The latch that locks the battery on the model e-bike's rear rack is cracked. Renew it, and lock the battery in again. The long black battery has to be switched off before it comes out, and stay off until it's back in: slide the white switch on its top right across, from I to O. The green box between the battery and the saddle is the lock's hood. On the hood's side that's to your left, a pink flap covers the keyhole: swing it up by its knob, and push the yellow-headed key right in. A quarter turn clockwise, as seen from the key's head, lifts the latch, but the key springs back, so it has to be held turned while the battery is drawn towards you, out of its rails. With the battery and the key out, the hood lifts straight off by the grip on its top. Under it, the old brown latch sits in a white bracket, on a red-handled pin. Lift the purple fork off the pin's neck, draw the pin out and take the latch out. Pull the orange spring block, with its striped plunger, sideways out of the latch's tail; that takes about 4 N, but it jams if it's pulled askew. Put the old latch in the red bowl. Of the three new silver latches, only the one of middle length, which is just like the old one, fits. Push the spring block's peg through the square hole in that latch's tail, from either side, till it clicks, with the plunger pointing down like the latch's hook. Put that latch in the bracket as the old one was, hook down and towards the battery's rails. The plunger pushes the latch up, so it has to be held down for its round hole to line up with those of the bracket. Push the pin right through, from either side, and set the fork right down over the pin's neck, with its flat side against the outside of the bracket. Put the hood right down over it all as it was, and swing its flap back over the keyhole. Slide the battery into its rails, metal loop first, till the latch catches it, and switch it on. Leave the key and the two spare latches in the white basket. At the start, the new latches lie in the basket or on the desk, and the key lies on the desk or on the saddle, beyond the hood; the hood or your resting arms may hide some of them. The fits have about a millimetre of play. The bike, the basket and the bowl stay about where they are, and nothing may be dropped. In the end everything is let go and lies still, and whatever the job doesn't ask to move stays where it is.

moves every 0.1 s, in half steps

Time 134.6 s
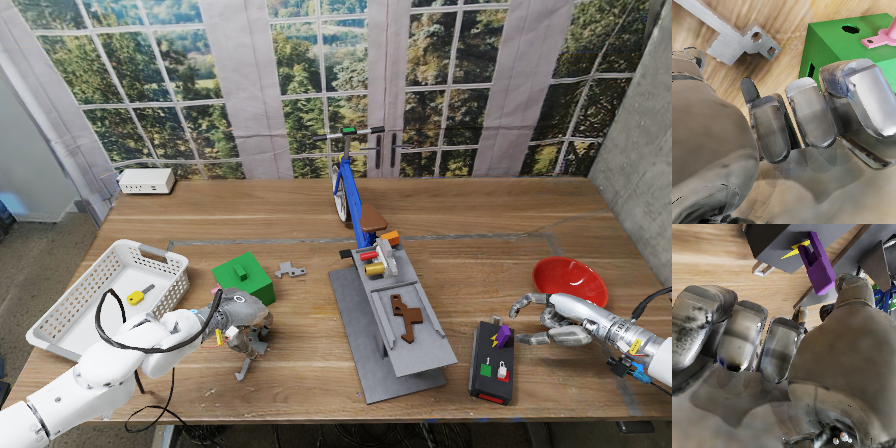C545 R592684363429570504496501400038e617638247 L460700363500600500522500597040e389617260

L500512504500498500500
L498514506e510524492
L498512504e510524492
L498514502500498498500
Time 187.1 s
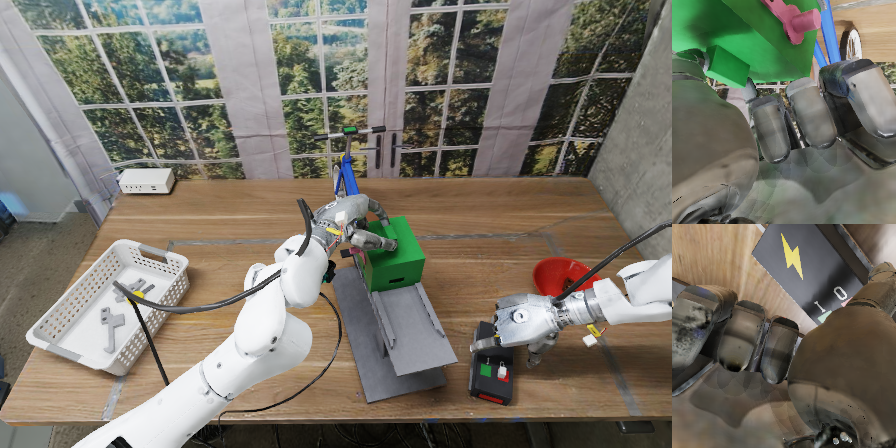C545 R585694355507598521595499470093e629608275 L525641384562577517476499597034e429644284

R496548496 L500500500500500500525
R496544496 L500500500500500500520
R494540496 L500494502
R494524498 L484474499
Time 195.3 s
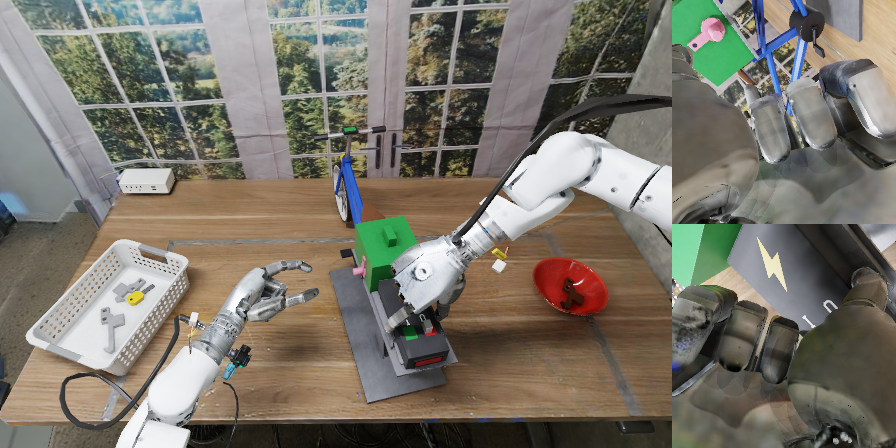C545 R535656351496598520598499522068e613577305 L488657369597516519477526594057e428652230

R503500486
R502502490
R502502490
R502502490
R500502498
R498502504
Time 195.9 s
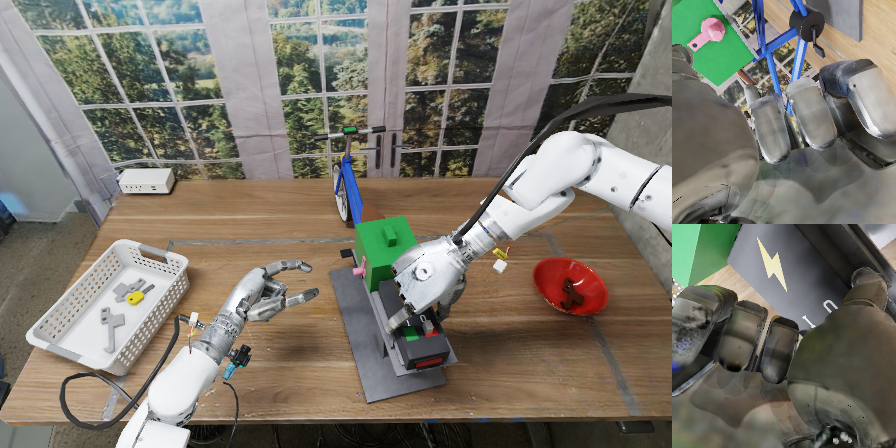C545 R535656351496598519598500522068e613577305 L488657369597516519477526594057e428652230

R498502504500498500531
R500502502500498500531e498488502
R500500500500500500524e500488500
hold
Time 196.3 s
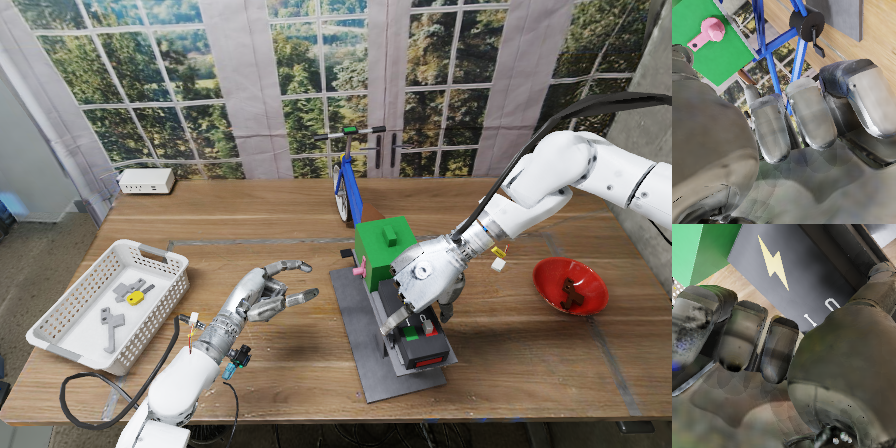C545 R534656351496598518597500523092e612576306 L488657369597516519477526594057e428652230

hold
hold
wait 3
R500476498
R500452498
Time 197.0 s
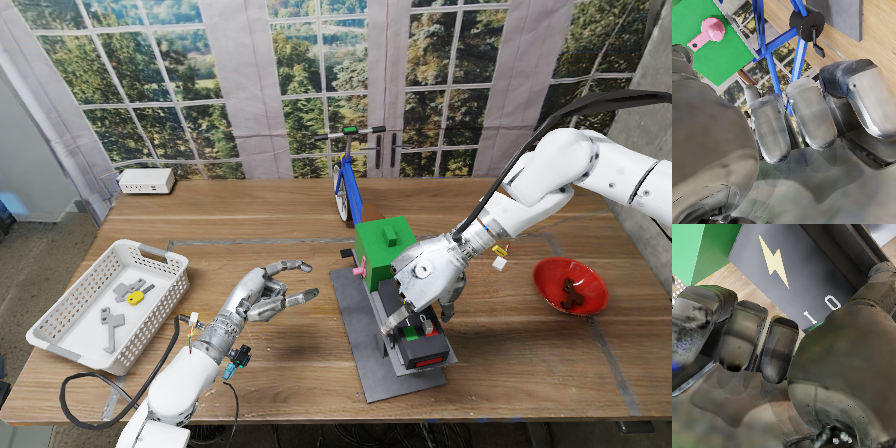C545 R534654351496598518597500523092e614575304 L488657369597516519477526594057e428652230

R505448488503504518460
R513456475504508536460e573500430
R519488471502510536480e571516427
R515510473501508528500
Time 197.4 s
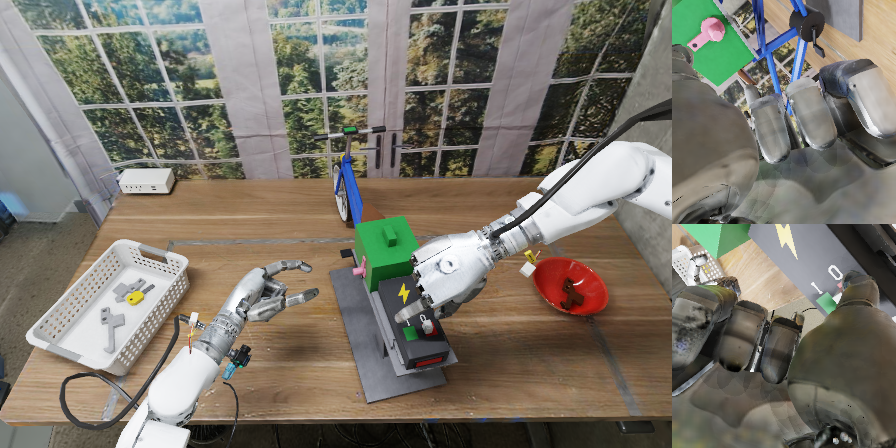C545 R536647347477595521596519519051e623575296 L488657369597516519477526594057e428652230

R487516477501504514500
R465516482
R451506486
R449504486
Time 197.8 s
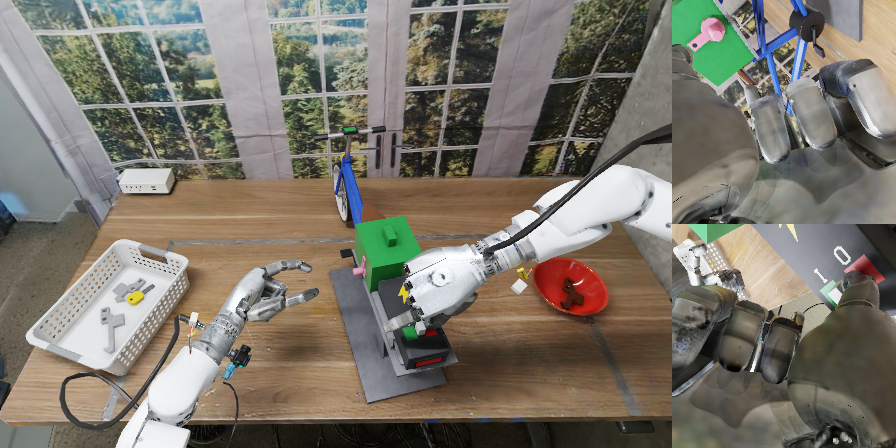C545 R530649344474594522596523517051e624577293 L488657369597516519477526594057e428652230

R467500490
R488500495
R500482496
R504466498
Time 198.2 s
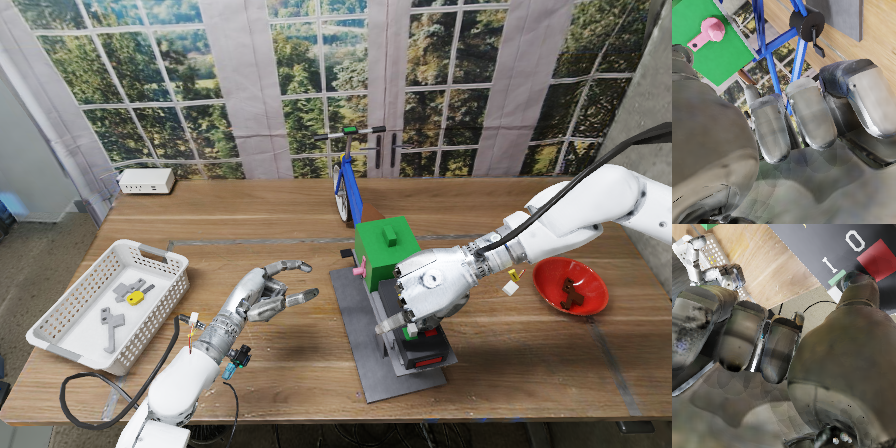C545 R528648343474594521596522517051e624577294 L488657369597516519477526594057e428652230

R524444505500498502520
R545432514500500502520
R567434523502502500511
R575438524
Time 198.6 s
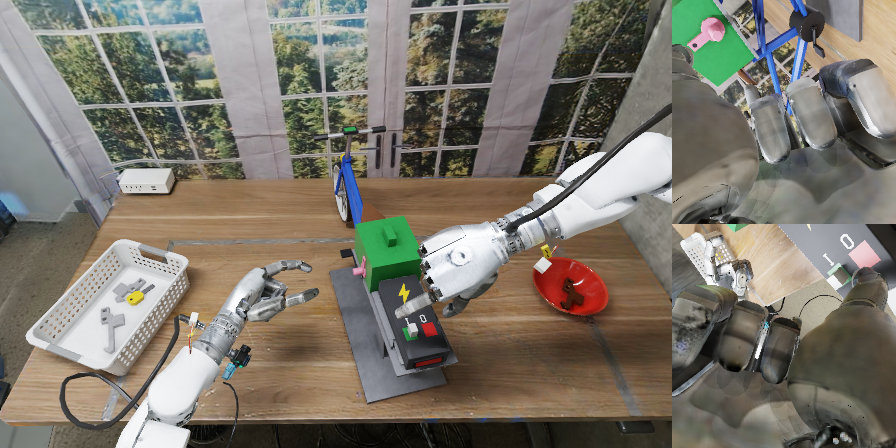C545 R537637345473594520596523518067e626572292 L488657369597516519477526594057e428652230

R561452519
R543462516
R522480507
R508490504e500486498
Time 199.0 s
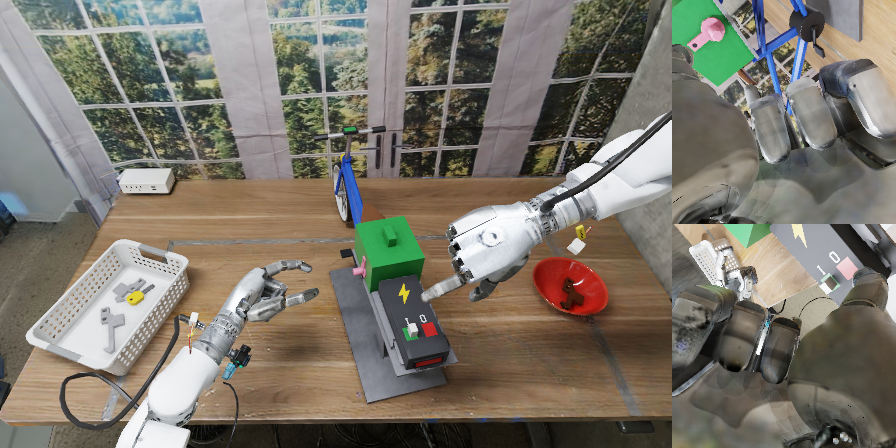C545 R545631347474594521596523518068e627570290 L488657369597516519477526594057e428652230

Re498488500
hold
hold
hold
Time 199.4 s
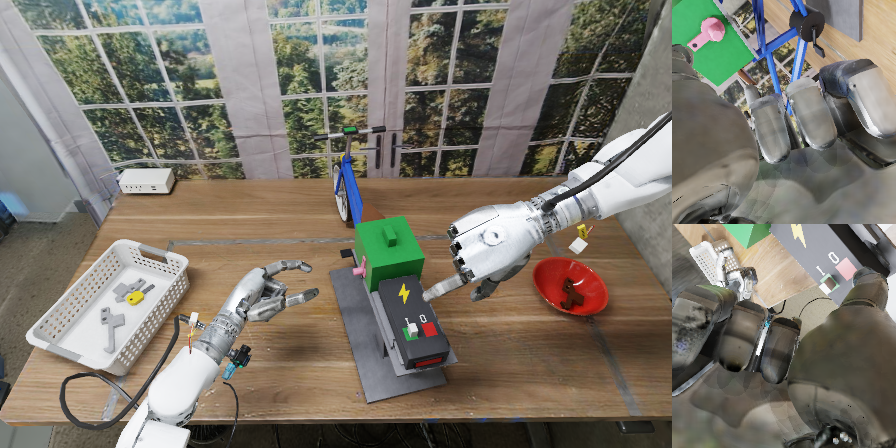C545 R545631347474594521596523517068e627569289 L488657369597516519477526594057e428652230

hold
hold
hold
hold
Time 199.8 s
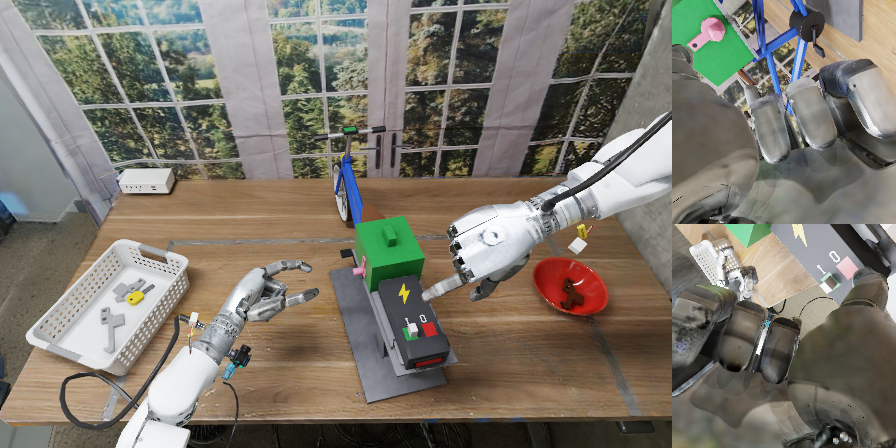C545 R545631347474594521596523518068e627569289 L488657369597516519477526594057e428652230

hold
hold
hold
hold
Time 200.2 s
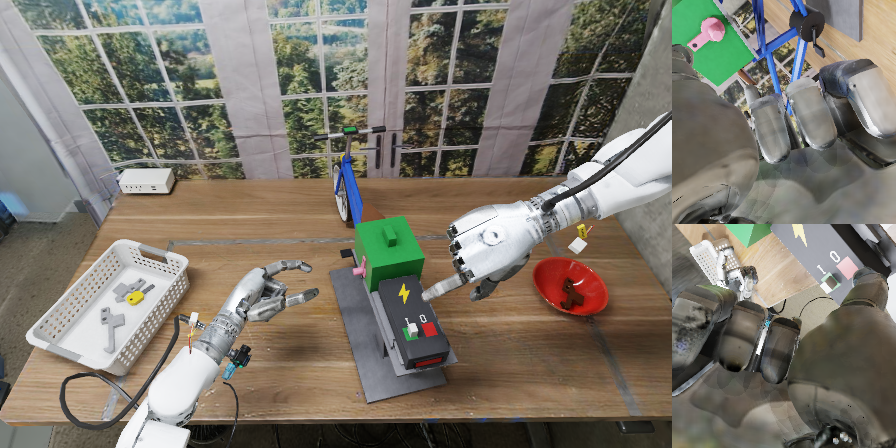C545 R545631347474594521596523518068e627569289 L488657369597516519477526594057e428652230

hold
hold
hold
hold
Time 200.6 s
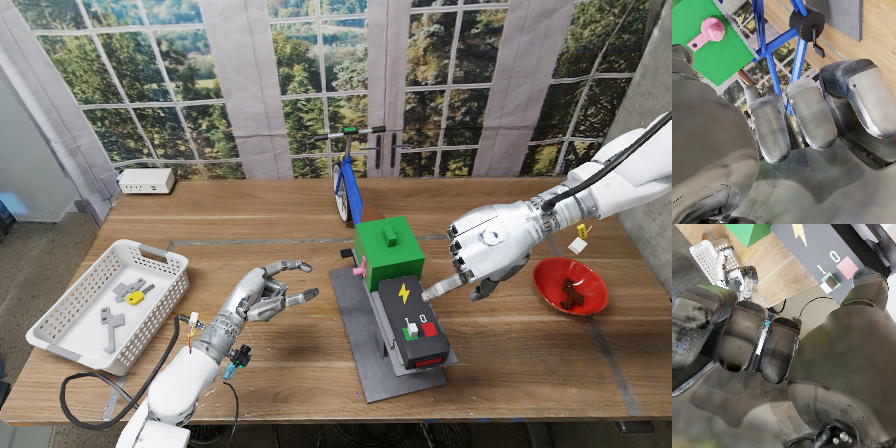C545 R545631347474594521596523518068e627569289 L488657369597516519477526594057e428652230

done
